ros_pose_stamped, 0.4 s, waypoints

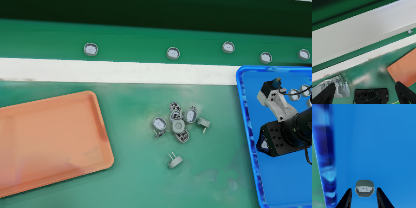R 300 -370 23, -2 1 -100, 51 -86 -1, 40. L 189 353 302, 47 -1 -88, 0 -100 1, 95. Camera 0 1 705, 40 -15 -90, 25 -93 26
right_pose: {position: {x: 0.2997, y: -0.3698, z: 0.0234}, orientation: {x: -0.965, y: -0.263, z: 0.008, w: 0.005}}
right_gripper: {position: 0.0403}
left_pose: {position: {x: 0.1892, y: 0.3534, z: 0.3022}, orientation: {x: 0.970, y: -0.001, z: 0.242, w: 0.003}}
left_gripper: {position: 0.0946}

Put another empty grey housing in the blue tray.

right_pose: {position: {x: 0.2825, y: -0.3375, z: 0.0677}, orientation: {x: -0.957, y: -0.285, z: 0.047, w: -0.026}}
right_gripper: {position: 0.0408}
